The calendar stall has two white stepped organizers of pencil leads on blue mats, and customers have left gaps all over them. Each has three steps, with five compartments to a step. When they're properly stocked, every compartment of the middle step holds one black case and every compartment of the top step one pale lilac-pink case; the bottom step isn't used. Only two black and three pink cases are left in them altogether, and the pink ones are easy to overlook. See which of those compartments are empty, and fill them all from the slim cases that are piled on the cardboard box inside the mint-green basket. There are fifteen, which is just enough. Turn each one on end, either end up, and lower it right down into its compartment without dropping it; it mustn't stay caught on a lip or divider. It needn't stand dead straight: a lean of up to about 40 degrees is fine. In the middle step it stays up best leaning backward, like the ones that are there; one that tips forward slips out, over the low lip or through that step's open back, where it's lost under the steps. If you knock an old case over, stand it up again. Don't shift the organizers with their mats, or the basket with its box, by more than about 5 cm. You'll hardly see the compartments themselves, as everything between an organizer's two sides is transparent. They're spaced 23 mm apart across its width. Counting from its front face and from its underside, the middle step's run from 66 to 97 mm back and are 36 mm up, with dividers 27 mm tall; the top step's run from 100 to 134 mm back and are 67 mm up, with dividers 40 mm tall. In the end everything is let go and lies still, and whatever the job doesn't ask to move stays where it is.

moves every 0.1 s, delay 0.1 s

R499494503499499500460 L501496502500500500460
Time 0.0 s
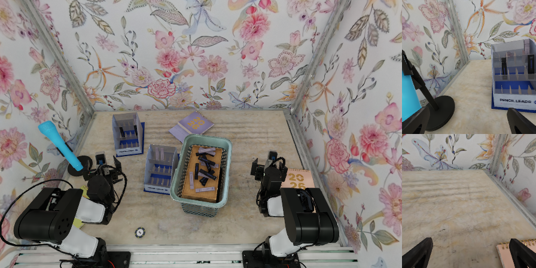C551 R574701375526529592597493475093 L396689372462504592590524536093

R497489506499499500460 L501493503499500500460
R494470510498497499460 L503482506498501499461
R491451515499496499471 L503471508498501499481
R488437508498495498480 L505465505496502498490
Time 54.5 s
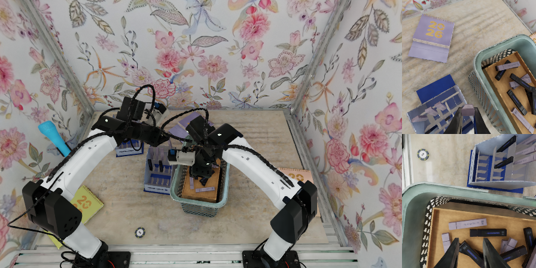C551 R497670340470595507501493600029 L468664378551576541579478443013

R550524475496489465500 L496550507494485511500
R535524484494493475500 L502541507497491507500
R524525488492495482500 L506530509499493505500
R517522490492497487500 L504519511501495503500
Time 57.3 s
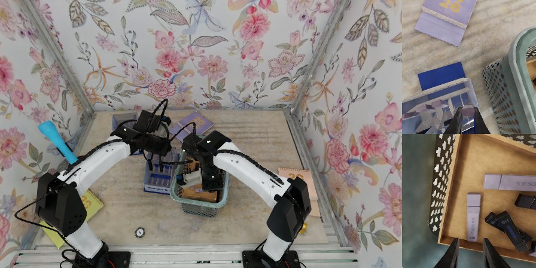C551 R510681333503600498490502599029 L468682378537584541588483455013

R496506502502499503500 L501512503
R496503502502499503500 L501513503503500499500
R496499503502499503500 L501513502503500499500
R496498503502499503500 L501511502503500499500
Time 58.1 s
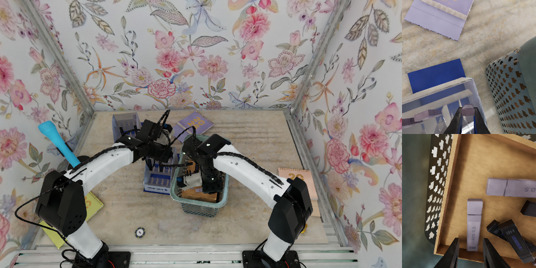C551 R509683333502600500489500599029 L469691377538583541587483454013

R498499501 L499498501
L499498501
L499498500
L499498500
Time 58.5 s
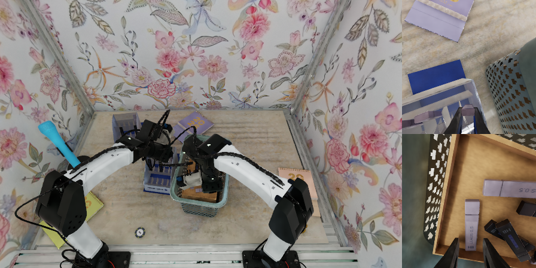C551 R509683333501600501489500599029 L469691378538582542587483454013

L499498500
L499498500
hold
hold
hold
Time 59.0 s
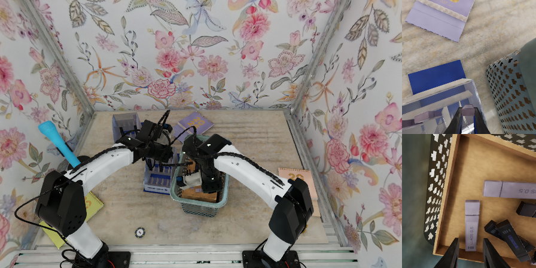C551 R509683333500600500489500599029 L469691378538582542587483454013

hold
hold
hold
R500500500500500500480 L500499500500500500514
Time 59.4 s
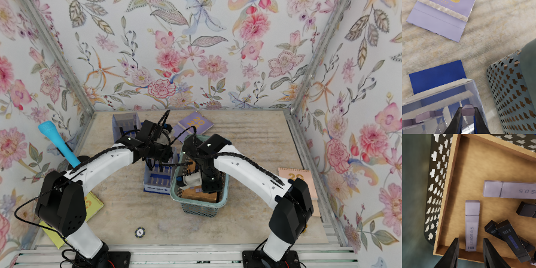C551 R509683333500600500489500599029 L469691378538582542587483455013

R500500500500500500480 L500499500500500500507
R500500500500500500490
hold
hold
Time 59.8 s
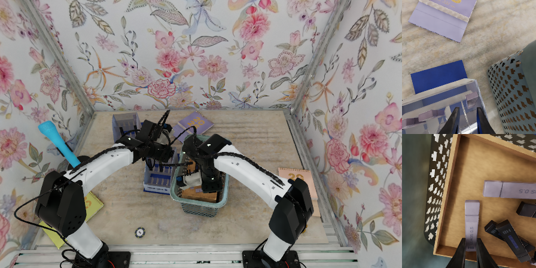C551 R509683333500600500489500599013 L468691378537582543588484455020

hold
R500500500500500499505
R500497500 L500496499
R500494501 L500492499
R499477501503500503500 L498480495500501499500
R498461503506500506500 L496467492501502498500
R489449507507501515500 L499457491503508494500
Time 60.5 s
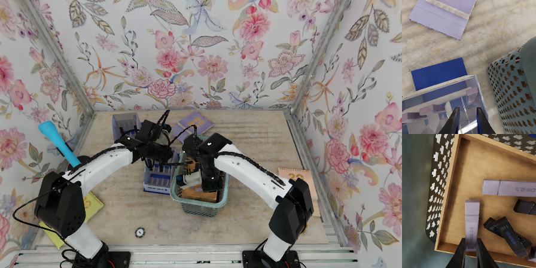C551 R508679334498600502489497599013 L467688376536583542588484455020

R483445510506502521500 L502454490504515490500
R466460524499502529500 L506461493506524486515
R452476538492502535500 L510467497508530482515
R442489554487500540500 L513467498512535479508
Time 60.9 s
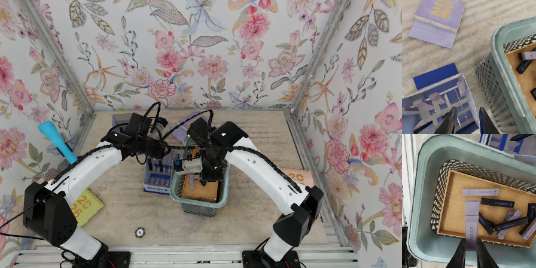C551 R502663340472596508495491599013 L467676374552576539578477441034

R435495565486497545500 L516461499517538476500
R441490570490495547500 L514452498523539474500
R450480570494493549500 L511447497527539473500
R463474555499493542500 L506444494531537472500
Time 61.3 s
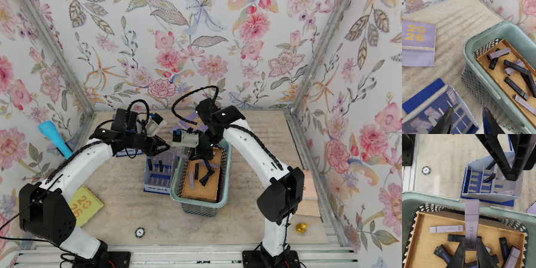C551 R488664361437578496499504600013 L468666373577557528550473418034

R473475541502492535500 L501443492534536471500
R482482521502493523500 L503451491531531475500
R486487512502495515500 L507459491528527478500
R489493508502496509500 L518474493520519484500
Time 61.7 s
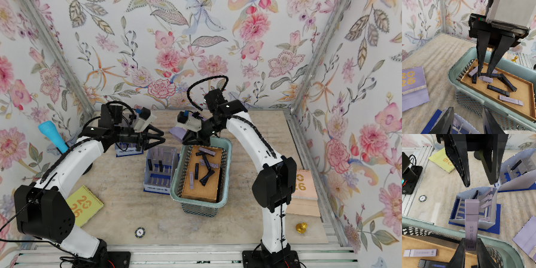C551 R483658369420559494495503600013 L468652372594531516520489403034

R492498508501497505500 L525487498513513489500
R493500508501498504500 L523498501507508493500
R494502508501498503500 L522503501503506496500
R496505506 L512505504500503497500
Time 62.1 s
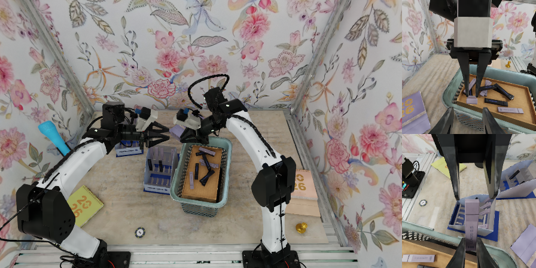C551 R482657370417556493493502600013 L475647370597522511511501401034

R498503505 L506508506499502498500
R499500503 L503510506498502499500
R500498502 L503511505497502499500
R501498501 L503511505497502499500
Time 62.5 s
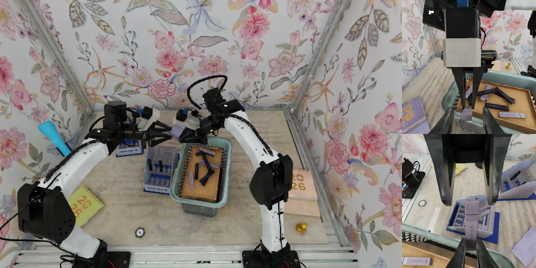C551 R481658371417555492492502600013 L476647371597520511510502401034

L502510504497502499500
L502509502498502499500
L501505500
hold
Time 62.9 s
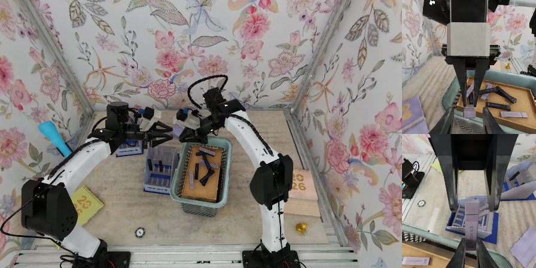C551 R481658371417555492492501600013 L476650372597520509510499400034

hold
hold
hold
hold
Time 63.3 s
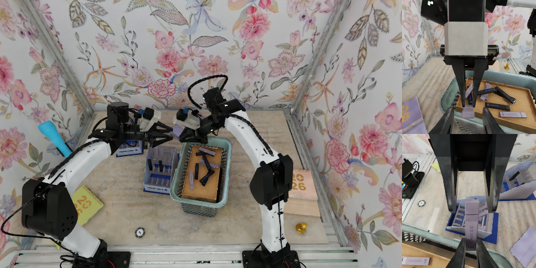C551 R481658371417555492492501600013 L476649371598519508509500400034

hold
L500501501499500501475
L500501501499500501475
L500500501500500501487
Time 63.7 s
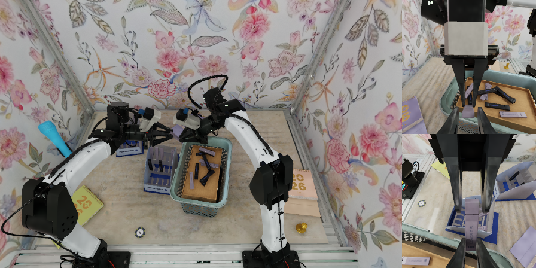C551 R481658371417555492492501600013 L476649371598519508508499400013

hold
hold
hold
R500500499500500500522 L500500500500499500505
